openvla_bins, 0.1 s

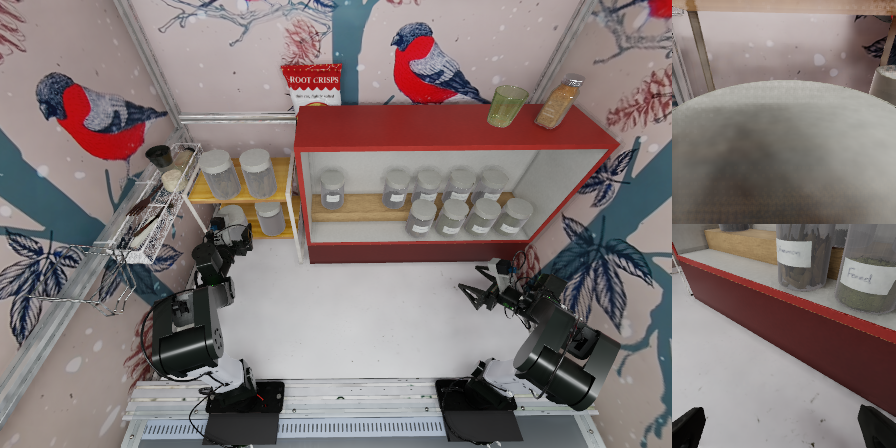R 407 161 825, -63 -38 67, 76 -49 44, 91. L -314 7 867, 8 -75 66, 100 5 -6, 80. Camera 883, 0 -65 -76

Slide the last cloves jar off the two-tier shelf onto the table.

128 128 128 128 128 128 255 129 132 126 126 129 128 203
